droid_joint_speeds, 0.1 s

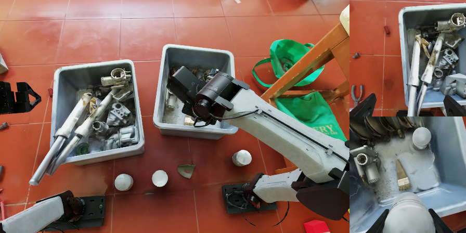R joints 44 92 84 -72 22 69, 274 -130 192, 37 -15 -92, -45 -89 -3, 55. L joints 14 77 97 -85 7 10, 272 357 310, 43 -1 -90, 3 -100 2, 95. Camera 40 -2 719, 38 -7 -92, -8 -100 5

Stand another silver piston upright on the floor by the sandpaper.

[0.49, 0.01, 0.06, -0.08, 0.04, 0.32, 0.84, 0.00, 0.00, 0.00, 0.00, 0.00, 0.00, 0.00]
